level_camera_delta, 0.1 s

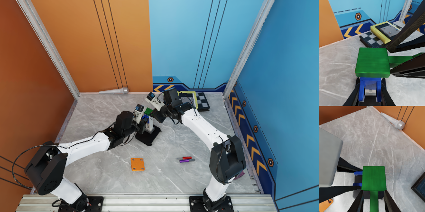R -36 669 515, -63 66 42, 55 0 84, 29. L -83 710 505, 50 44 74, 83 -1 -56, 29. Camera 896, 0 77 64, 100 0 0

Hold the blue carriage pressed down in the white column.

R503503496498500499501 L498498499498500502494
